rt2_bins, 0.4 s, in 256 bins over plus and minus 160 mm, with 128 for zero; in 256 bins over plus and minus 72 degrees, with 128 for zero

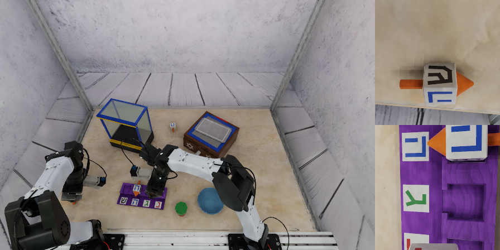R 190 99 79, -16 35 -92, 97 -12 -21, 72. L 184 426 85, -7 36 -93, -98 -19 0, 91. Camera -141 -46 879, 65 0 -76, 0 -100 0

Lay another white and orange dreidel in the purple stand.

0 133 139 113 129 130 128 71 128 128 128 128 128 128 0
